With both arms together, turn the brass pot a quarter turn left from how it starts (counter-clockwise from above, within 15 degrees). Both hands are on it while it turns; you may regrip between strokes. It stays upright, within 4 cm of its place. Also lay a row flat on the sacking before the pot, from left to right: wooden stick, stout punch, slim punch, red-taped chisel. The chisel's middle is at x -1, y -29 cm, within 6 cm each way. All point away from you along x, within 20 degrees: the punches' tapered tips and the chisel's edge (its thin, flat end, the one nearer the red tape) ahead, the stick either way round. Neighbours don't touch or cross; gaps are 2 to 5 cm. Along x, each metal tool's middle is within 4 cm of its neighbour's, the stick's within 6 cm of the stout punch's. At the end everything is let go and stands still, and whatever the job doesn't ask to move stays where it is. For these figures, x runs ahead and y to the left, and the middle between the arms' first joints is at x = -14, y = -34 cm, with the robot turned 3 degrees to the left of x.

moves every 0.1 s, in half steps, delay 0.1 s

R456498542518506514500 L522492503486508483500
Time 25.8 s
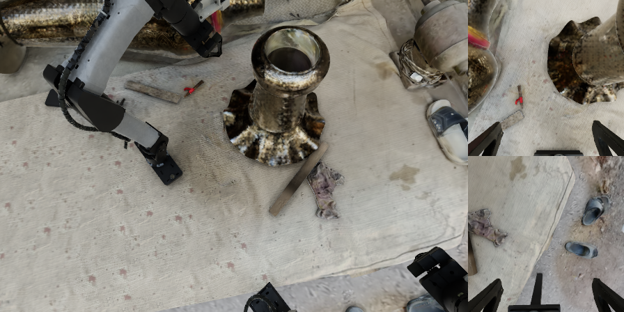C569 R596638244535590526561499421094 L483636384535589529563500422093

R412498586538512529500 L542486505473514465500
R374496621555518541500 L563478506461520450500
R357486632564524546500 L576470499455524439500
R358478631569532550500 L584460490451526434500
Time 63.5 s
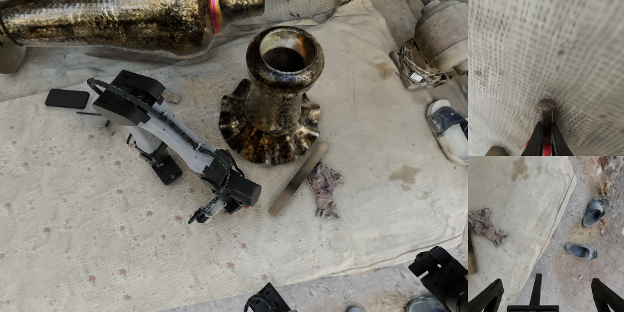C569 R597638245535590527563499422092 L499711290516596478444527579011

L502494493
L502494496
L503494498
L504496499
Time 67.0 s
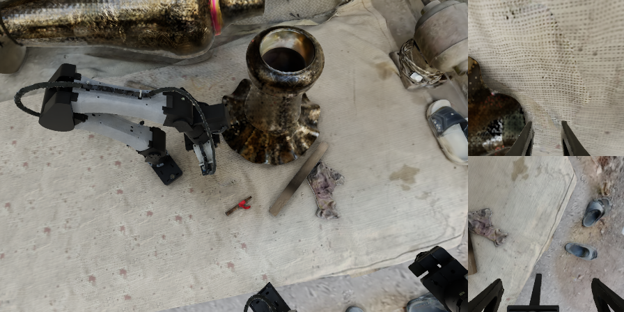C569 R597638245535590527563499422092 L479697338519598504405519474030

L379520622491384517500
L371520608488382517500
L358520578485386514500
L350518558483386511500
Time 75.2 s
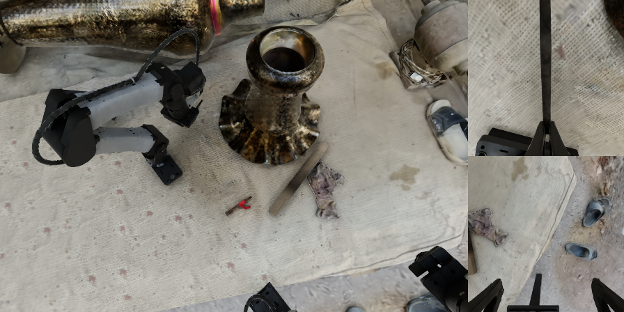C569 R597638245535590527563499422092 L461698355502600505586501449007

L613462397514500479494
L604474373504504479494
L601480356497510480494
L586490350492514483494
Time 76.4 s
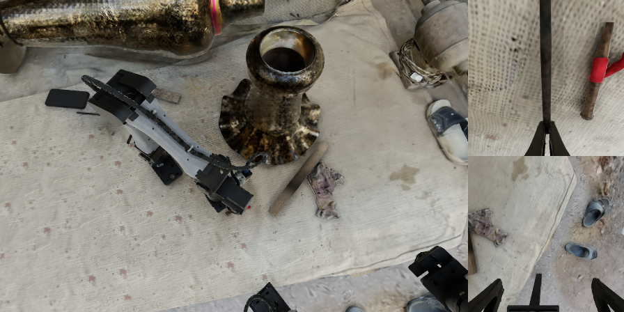C569 R597638245535590527563499422092 L488707295500600498558498418007

L500524497506502501494
L502514503
L503508508504498499494
L508500504
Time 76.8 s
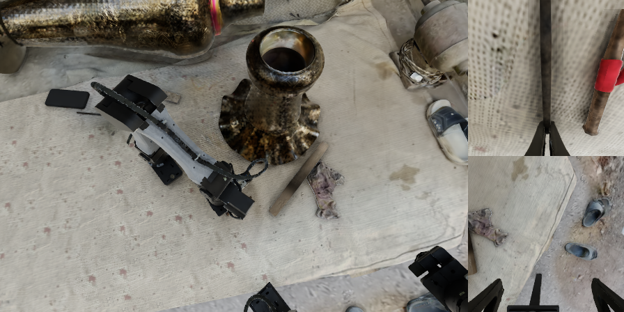C569 R597638245535590527563499422092 L487711294498600499557500418007

L510498503
L508498501
L508498501
L506498501
L506498501
L506498501
L507498502
L507498502
L507498502
L507498502
L506498501
L504496499
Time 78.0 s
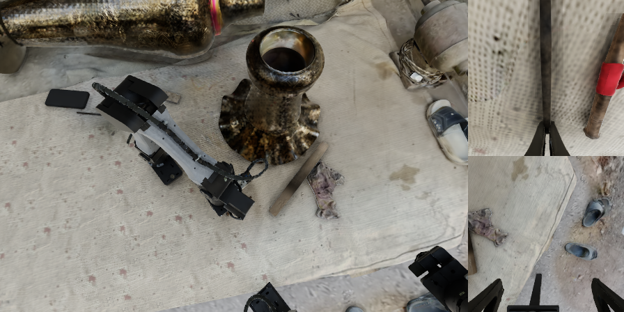C569 R597638245535590527563499422092 L488711294499600500557501418007

L503496498
L503496498
L502496499
hold
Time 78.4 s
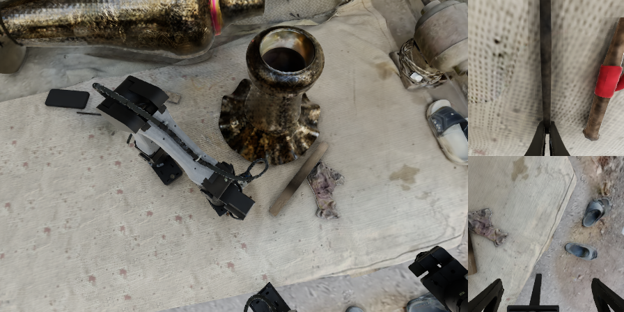C569 R597638245535590527563499422092 L488711294499600501557501418007

hold
hold
L499498498500500500518
L499498498500500500518
L500498500500500500514
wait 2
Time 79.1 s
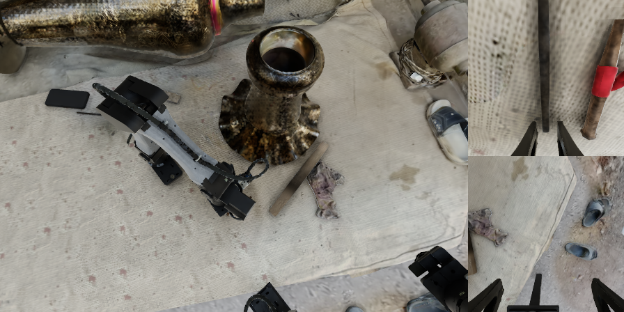C569 R597638245535590527563499422092 L489711294499600500558501418023

hold
L494476512
L490452523501498502500
L475440560501496502508
L463440592501494502508
L442460634503494508507
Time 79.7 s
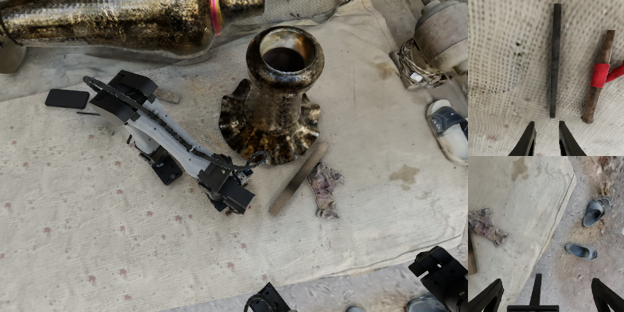C569 R597638245535590527563499422092 L488704298501600499560498420028

L420484658505498514500
L419498667505504514500
L425502660503510510500
L431506652502512506500
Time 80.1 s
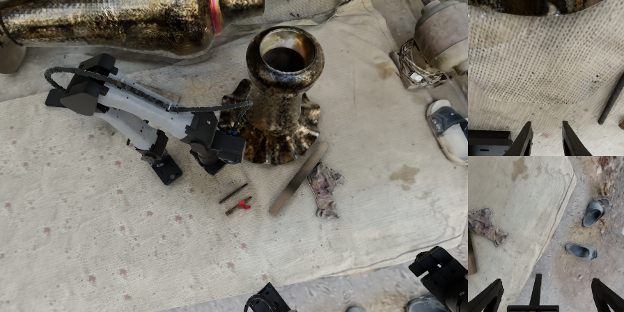C569 R597638245535590527563499422092 L481699324501600500570499428032

L430510648501510504500
L416514639501510504500
L407514631500510503500
L388514610500512503500
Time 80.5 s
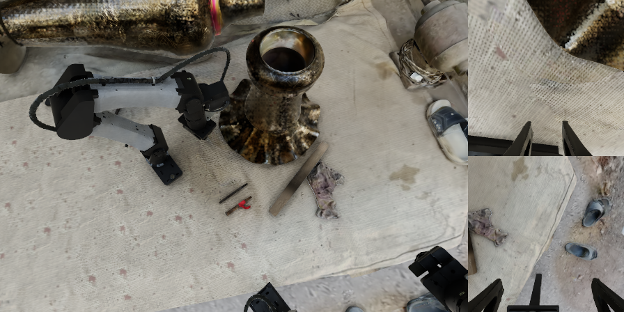C569 R597638245535590527563499422092 L470699351501600501578500438032

L377512596498512501500
L364512576500512503500
L358510565501510502500
L350508551503508500500
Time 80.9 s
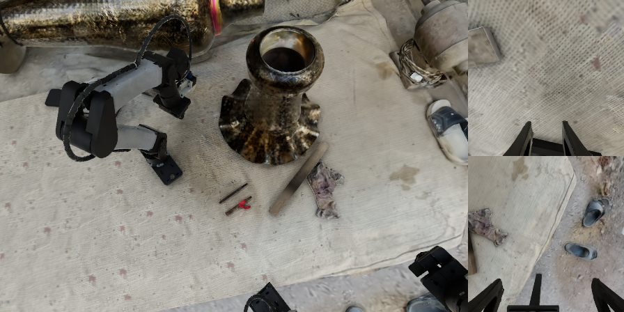C569 R597638245535590527563499422092 L448700368499600501586501449032

L346506546503506500500
L349500544506504498500
L352498547507502499500
L363500546507502499500
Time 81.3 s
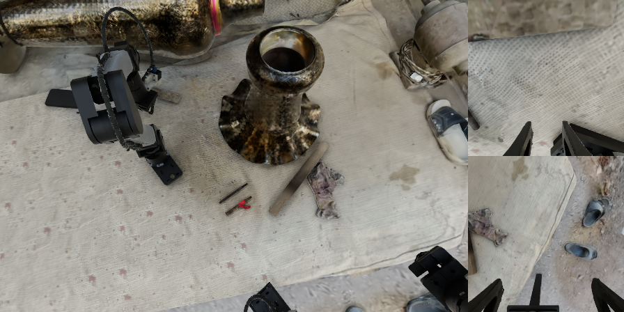C569 R597638245535590527563499422092 L421700372498600497592501461032

L374502543506500498500
L393502538507502499500
L407502534507500499500
L435504528507502499500
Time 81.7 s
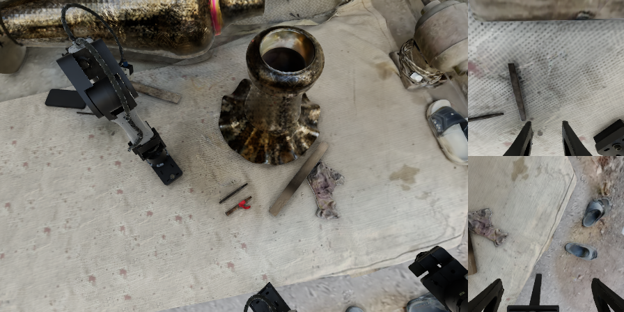C569 R597638245535590527563499422092 L401700377499600497595500468032

L453504524506502498500
L475504517504504499500
L488504514504504499500
L496504511504504499500
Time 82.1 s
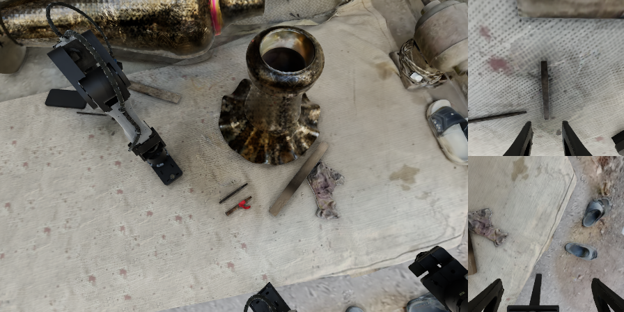C569 R597638245535590527563499422092 L393700379499600497595500469032

L497504510504504499500
L497504510506504498500
L497506510506504498500
L497504510
L500504510
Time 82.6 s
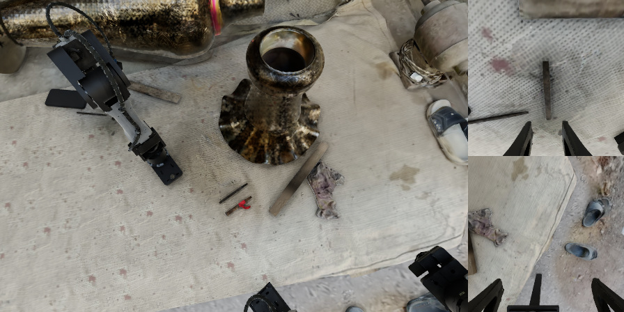C569 R597638245535590527563499422092 L393700379498600498595501468032

L503502508
L504502505
hold
hold
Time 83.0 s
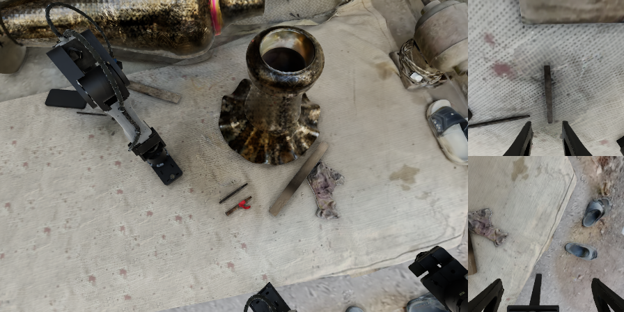C569 R597638245535590527563499422092 L393701380499600500594501467032

hold
hold
hold
L497526500501492502500
L496552501504486505500
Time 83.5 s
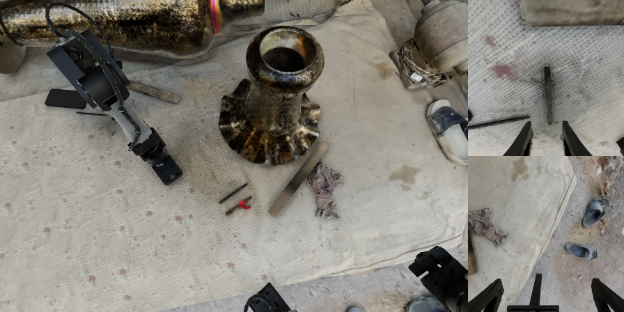C569 R597638245535590527563499422092 L393701381499600501594501467032

L502564496501486502500
L507562489496488498500
L504542495497492500500
L504532495497494500500
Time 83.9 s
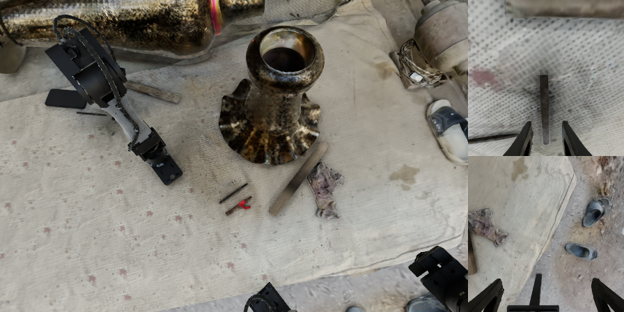C569 R597638245535590527563499422092 L394709379500600499596500471032

L500518497498496501500
L498510501500500503500
L498506501
L500506497
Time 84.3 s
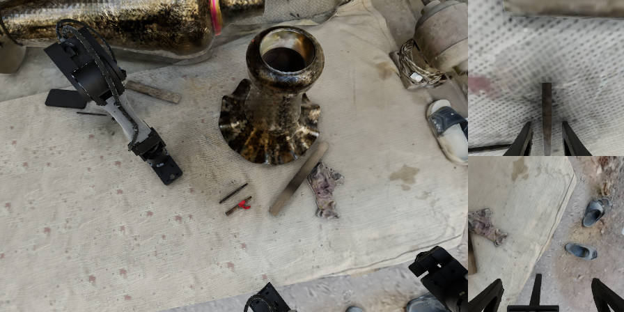C569 R597638245535590527563499422092 L393712380500600500596500472032

L502506496
L504506495
L505506494
L505506494
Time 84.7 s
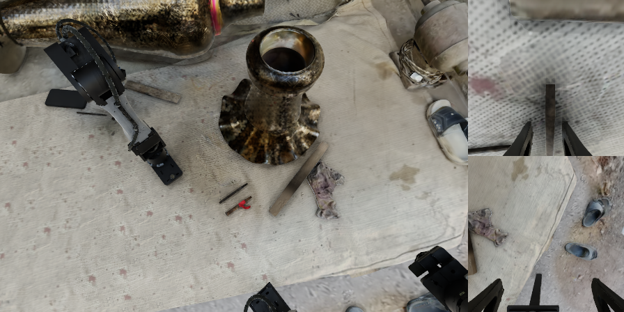C569 R597638245535590527563499422092 L393712380499600501596501472032

L504504492
L504504492
L504504492497498500467
L504504492497500500467
L501504494497498500486
L499504496498500501493
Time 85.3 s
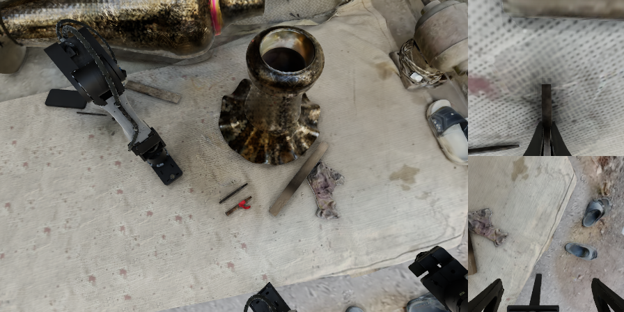C569 R597638245535590527563499422092 L394712380500600500596500472008

L499504498498500501493
L499504498498500501493
L499504498
L499504498
L500504497
L500504497
L500504497
L499504496
L499504496
L499504496
L516476495
L532448493498504501492
L570438476497508500492
L602438461497512500492
L638454443492510496492
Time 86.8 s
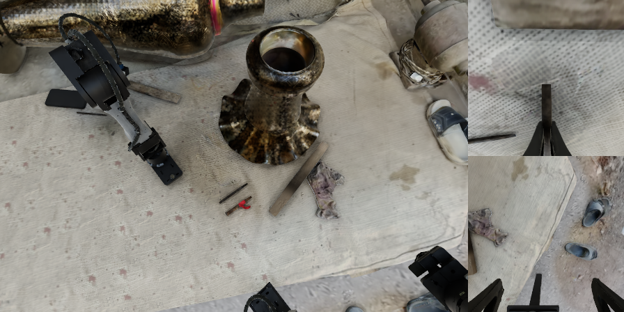C569 R597638245535590527563499422092 L399706380498600502595502468008

L658468430487504493492
L660474436489496496492
L654478441492486499492
L646482447494480502492
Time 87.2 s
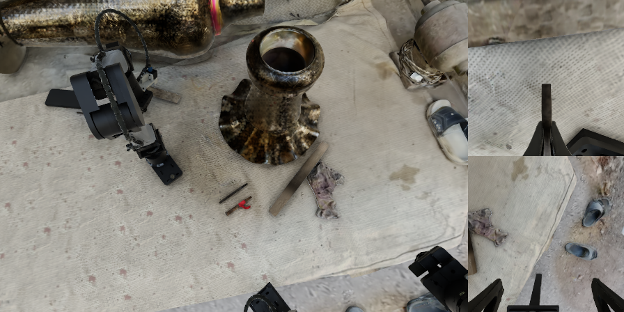C569 R597638245535590527563499422092 L424702373500600500590500457008

L640486449497474502493
L630488439498478504492
L622490433501482504493
L617488422506488501492
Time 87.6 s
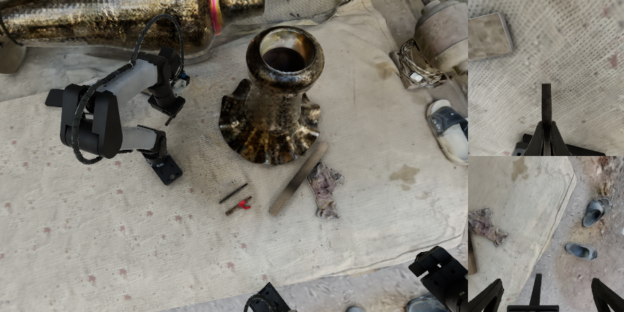C569 R597638245535590527563499422092 L450700366500600500587500451008

L616486417509490495492
L611486401508494491492
L613484392507498487492
L607488376505506484492
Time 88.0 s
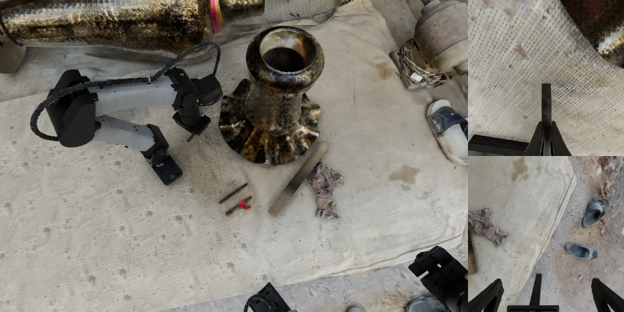C569 R597638245535590527563499422092 L469700348501600500580500440008

L604488363501512482492
L594494361499516486492
L586500360496518488492
L577506377497516490492
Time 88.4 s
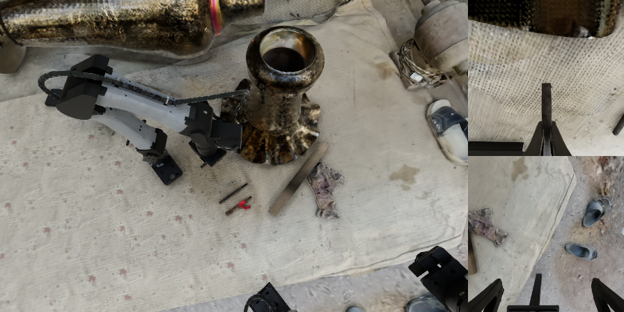C569 R597638245535590527563499422092 L482702325502600500566498425009

L569510390495516491492
L555514424497508492492
L541518448498504494492
L513522477502500499492
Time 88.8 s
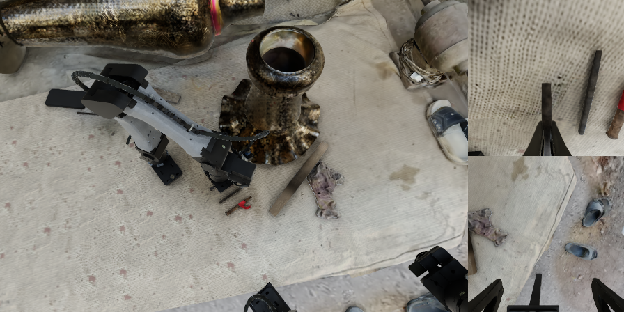C569 R597638245535590527563499422092 L490707309501600499557498418009

L492526496504498505492
L492516506
L494510512
L501502507
